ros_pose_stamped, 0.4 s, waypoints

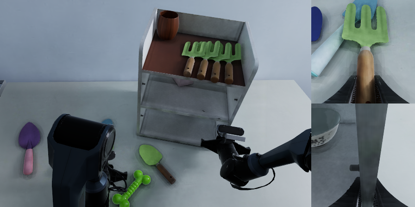R 364 -161 68, 87 -23 -43, -25 -97 1, 11. L 299 270 15, 80 7 -59, -3 -99 -15, 21. Camera -111 182 728, 70 -12 -71, -9 -99 8
right_pose: {position: {x: 0.3638, y: -0.1611, z: 0.0680}, orientation: {x: 0.840, y: -0.106, z: 0.527, w: 0.071}}
right_gripper: {position: 0.0109}
left_pose: {position: {x: 0.2990, y: 0.2700, z: 0.0146}, orientation: {x: -0.891, y: 0.046, z: -0.447, w: 0.062}}
left_gripper: {position: 0.0211}

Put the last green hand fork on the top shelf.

right_pose: {position: {x: 0.3638, y: -0.1611, z: 0.0680}, orientation: {x: 0.840, y: -0.107, z: 0.528, w: 0.072}}
right_gripper: {position: 0.0000}
left_pose: {position: {x: 0.3034, y: 0.2686, z: 0.0204}, orientation: {x: -0.889, y: 0.039, z: -0.452, w: 0.058}}
left_gripper: {position: 0.0000}
